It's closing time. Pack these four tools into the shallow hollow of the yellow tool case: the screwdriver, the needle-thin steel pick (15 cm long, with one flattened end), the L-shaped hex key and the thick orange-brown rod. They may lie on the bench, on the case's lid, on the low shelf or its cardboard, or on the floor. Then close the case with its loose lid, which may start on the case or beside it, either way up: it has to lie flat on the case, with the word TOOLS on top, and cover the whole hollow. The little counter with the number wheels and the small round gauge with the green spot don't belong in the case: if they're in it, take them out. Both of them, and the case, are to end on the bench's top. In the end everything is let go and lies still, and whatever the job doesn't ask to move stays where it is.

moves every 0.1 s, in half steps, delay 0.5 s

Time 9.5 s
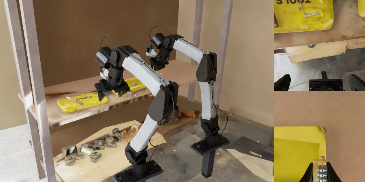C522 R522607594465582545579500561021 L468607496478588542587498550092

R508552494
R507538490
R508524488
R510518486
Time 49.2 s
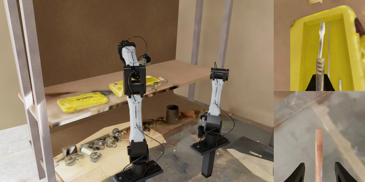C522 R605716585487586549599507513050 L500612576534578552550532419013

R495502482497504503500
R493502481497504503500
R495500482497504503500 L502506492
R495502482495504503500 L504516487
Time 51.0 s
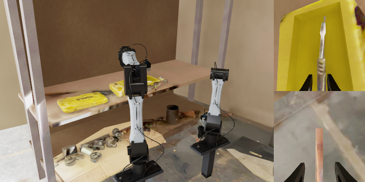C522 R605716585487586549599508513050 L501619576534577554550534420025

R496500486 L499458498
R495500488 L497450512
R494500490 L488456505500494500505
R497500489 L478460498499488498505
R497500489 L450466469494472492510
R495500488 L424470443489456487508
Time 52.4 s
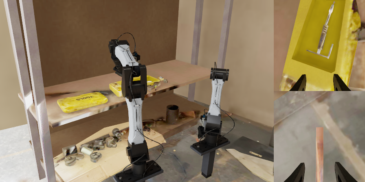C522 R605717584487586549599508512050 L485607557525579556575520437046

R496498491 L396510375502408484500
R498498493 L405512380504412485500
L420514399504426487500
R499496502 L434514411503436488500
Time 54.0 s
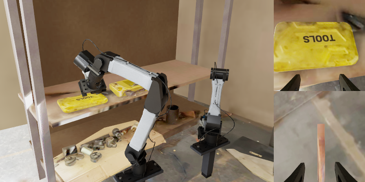C522 R604717582486587547599509512050 L444607505470575559588498548062

R501496504 L493502490496492499500
R501496504 L493502490496492501500
R501496502 L493502490496492501500
L493502490496492501500
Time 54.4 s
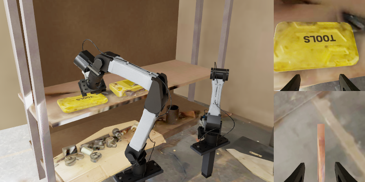C522 R604717583486587547599509512050 L444607505470575559587498549062

L491502489496492499500
L491502487496492499500
L494502490498494499500
L494502490498494501500
R499516502 L494502490498494501500
R499532504 L494502490498494499500
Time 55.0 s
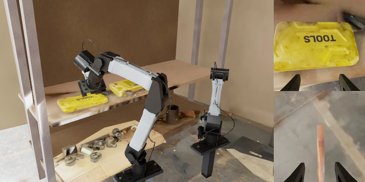C522 R604717583487587548599509512050 L444607505469575558587498549062

R497550503499502502492 L492502492498494499500
R496562501495502503492 L492502492498494499500
R496560507498502501492 L492502492498494499500
R495556509 L492502492498494499500
R494548507498500501495 L492502492498494499500
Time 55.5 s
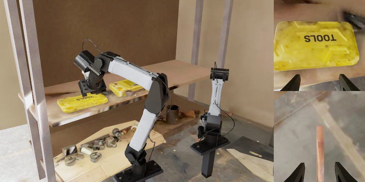C522 R605716583487586549599508512050 L444607505469575558587498549062

R493540502 L493502494
R493532504498500499491 L495502495
R493528504498498499492 L497502497
R493526502496498499495 L497502497
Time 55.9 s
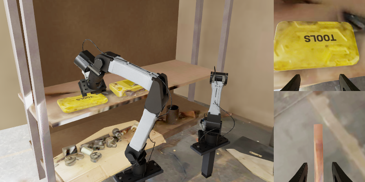C522 R605725584487586550599509510040 L444607505469575558587498549062

R493524502
R493524502
R494524500
R494522500
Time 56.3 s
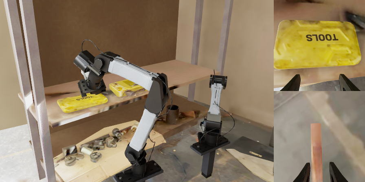C522 R605729585487586550599509509033 L443607504468575557586498551062

R494520500
R494518498498498499492
R494518498498498499492
R494516498498498499485
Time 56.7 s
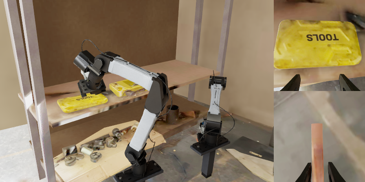C522 R605731586487586549599510510028 L443607504468575557586498551062

R494516498498498499487
R495516496498498499488
R495516496498498499492
R493516496498498499492
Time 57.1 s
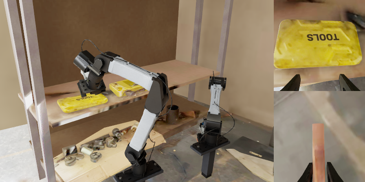C522 R605732586487586549599509509023 L443607504468576557586498551062

R493500494496498499492
R494484492
R495464495
R499448498
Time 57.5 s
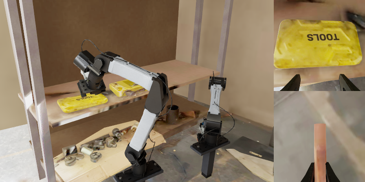C522 R605732586487586549599509510018 L443607504467576557586498551062

R500452500
R500460500
R498480499
R498492501
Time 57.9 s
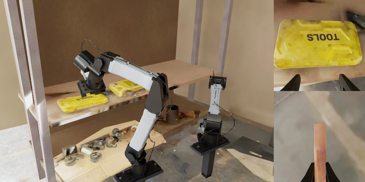C522 R605731586487586548599510509018 L443607504467576557586498551062

R497500497
hold
hold
hold
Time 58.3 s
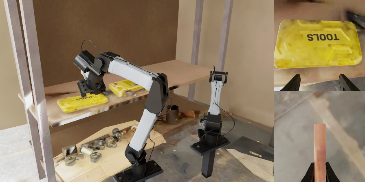C522 R604722585487586549599510509018 L443607504467576557586498551062

hold
R497484497501494498490 L488504521496500499500
R497466495499492498490 L476508541493502496500
R494440492501482498490 L457514571485502494500
R491424487501472498490 L445506593485502496500
R485414481505462497490 L435502604482500497500
R478410481509454498490 L432502608482498497500
R469406477511446499490 L439504599482498497495
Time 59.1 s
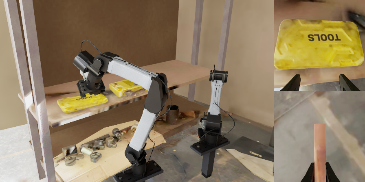C522 R604721584486587547599510510018 L442609505469577556586498552062

R463404475513442499490 L446502589484500498495
R459388484519436499490 L456500575487500501500
R455376491525432499490 L463502566491500502500
R452358507532428497490 L480512548492500500500
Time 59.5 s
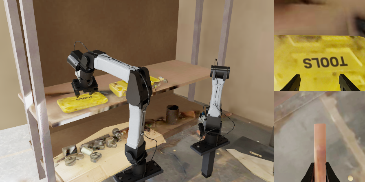C522 R603710579483590541598511518018 L434614518475584549587497549062

R447348512537424496490 L488522534492500498500
R439344510537424496490 L503522513
R434346504536426498490 L512516501496500499500
R432348499534428499490 L526506480
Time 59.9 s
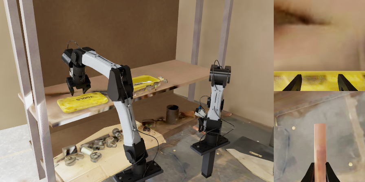C522 R595693568470591530588514546018 L422618534481590539588498548057

R429350495532430498490 L537504463496498499500
R423350493531430500490 L546504448495496496500
R419352492528430504490 L550506439495494495500
R413356498526430505490 L548508434495492495500
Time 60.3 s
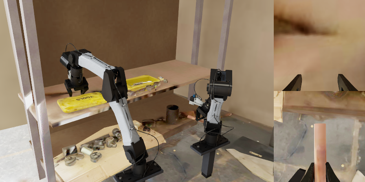C522 R587669564461588526566507575018 L419623538482592535587499549057

R407360505523432508490 L545510429493488494500
R396372523521436508490 L542514431492488492500
R391384534521440508490 L542516433492488492500
R382400550521446508490 L535516441492490492500
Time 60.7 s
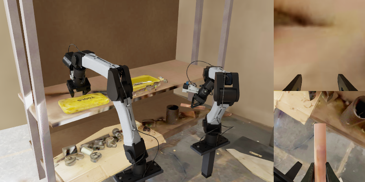C522 R575646560454587520534496594018 L423623535479591537587500549057

R377412559521452508490 L531518448492490492500
R371428568523458506490 L520496464494492492500
R366442570524462505490 L515472475494492490500
R361460573526468505490 L524458453520478481500
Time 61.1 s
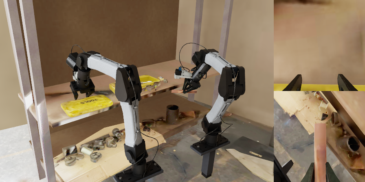C522 R560623560447584512497484599018 L429621526478590537586500552057

R356472576527472506490 L524450436548464478500
R365490568526476505490 L540450416570454474500
R371502561524478505490 L558452412581452471500
R393516547520484503490 L560458434590458469500
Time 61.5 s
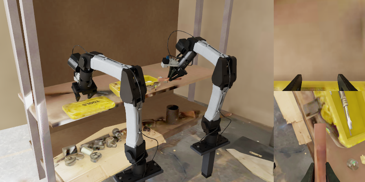C522 R540609569442581507472472592018 L432620520478591536584499554057

R410526539517488505490 L560462448594462470500
R443526526512492503490 L557470460594466470500
R465526515506494500490 L554470463594466475500
R481528509 L548480462592466474505
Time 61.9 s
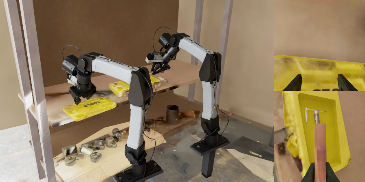C522 R520605579438578508460460583018 L433617508479587545572483568057

R484530506 L544488461592466474505
R484526506 L532494474589466479500
R484524506 L519496485582466490500
R484522506 L515490498568474496500
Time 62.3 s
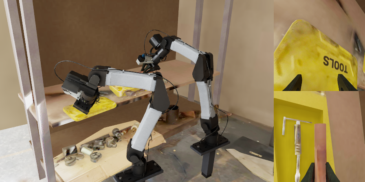C522 R506606585435575512457450575018 L440614492470565570544444570057

R484522506 L515488506560480492500
R484522506 L516486511552488485500
R484522506 L523492515554492470500
R488520505 L519500514551496465500
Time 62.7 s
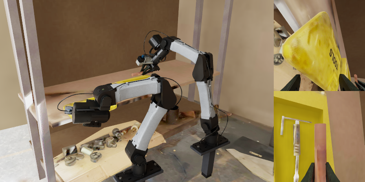C522 R505607585435575512456450574018 L446619481456534583511410542061

R493512502 L518508511549496458500
R498504501 L516514509548496455500
L513512506542496462500
L511510505534498466500
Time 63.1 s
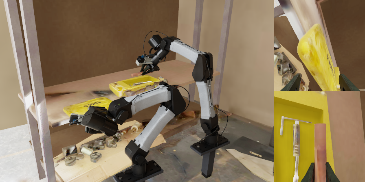C522 R504608585435575512455450574018 L445619479442512580518406527061

L507510504530498467500
L505504504519500478500
L503500503511500489500
L503498503505500495500
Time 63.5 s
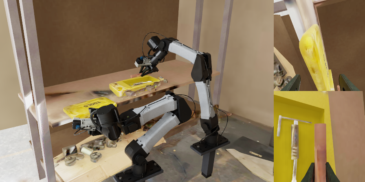C522 R503609586436576511454451574018 L447620480439503579513402514061

hold
L503498503
hold
L503498503
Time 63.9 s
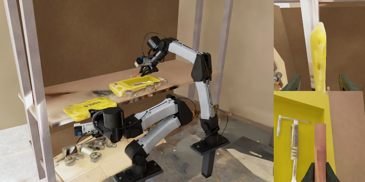C522 R503610586436576511454450574018 L447622480438501579500400501061

L503498503
L503498503
hold
L503498503
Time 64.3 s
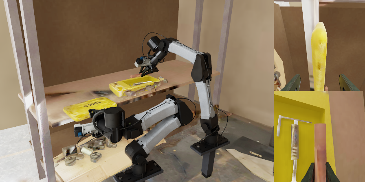C522 R503610586436576511454451574018 L448622480438500579499400499061

hold
hold
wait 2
R499516498
R501532496
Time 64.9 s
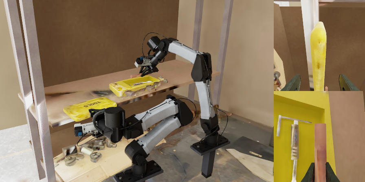C522 R503610586436576511454451574018 L448622481438500579499400499061

R505536491
R510520488
R511496489505500505490
R511502489
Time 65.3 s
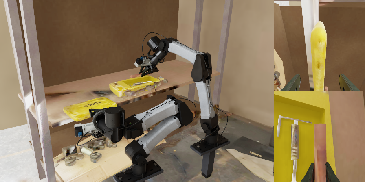C522 R503610586436576511454451574018 L448622481438500579499400499061

R511502489500500500514
R511502489498500499512
R511504489497500497508
R512508487495500496500
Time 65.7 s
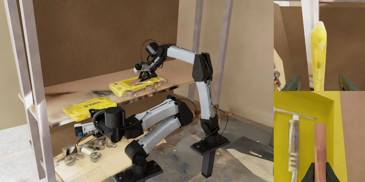C522 R502619587436576510454451574018 L448622481438500579499400499061

R512508487495500496500
R512508487495500496500
R512490487495500496500
R512472487493500496500
